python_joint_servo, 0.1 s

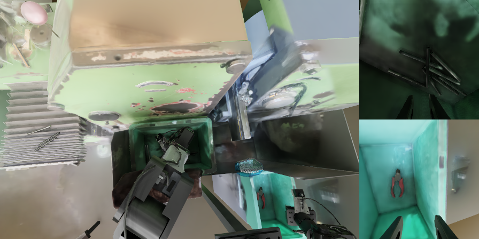R joints -94 146 43 31 -10 -91, 9 -522 76, 15 -30 -94, -7 -95 30, 45. L joints -36 151 76 -19 3 -72, 286 -1 77, -8 0 -100, 59 -81 -5, 22. Camera 312 10 859, 18 -7 -98, -9 -99 5
right.servo_j([-1.648, 2.554, 0.747, 0.550, -0.171, -1.588])
right.gripper.move(0.045)
left.servo_j([-0.620, 2.634, 1.334, -0.330, 0.054, -1.264])
left.gripper.move(0.022)

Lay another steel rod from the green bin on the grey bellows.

right.servo_j([-1.648, 2.556, 0.752, 0.552, -0.172, -1.593])
right.gripper.move(0.046)
left.servo_j([-0.627, 2.721, 1.360, -0.192, 0.008, -1.289])
